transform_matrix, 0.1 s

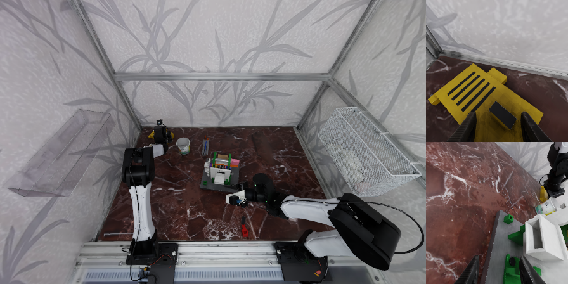R 228 -14 95, 28 85 -44, 80 5 59, 46. L 634 374 54, 85 22 -48, 24 -97 -2, 50. Camera -51 61 800, 64 -1 -77, -1 -100 0
right matrix: -0.526 0.803 0.280 0.228 0.522 0.045 0.852 -0.014 0.672 0.594 -0.443 0.095; gripper: 0.046
left matrix: 0.468 0.245 0.849 0.634 0.104 -0.969 0.222 0.374 0.878 -0.015 -0.479 0.054; gripper: 0.050

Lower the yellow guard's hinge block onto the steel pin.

right matrix: -0.676 0.710 0.195 0.202 0.589 0.362 0.723 0.000 0.443 0.604 -0.663 0.082
left matrix: 0.490 0.236 0.839 0.631 0.107 -0.972 0.211 0.372 0.865 -0.013 -0.501 0.049; gripper: 0.051
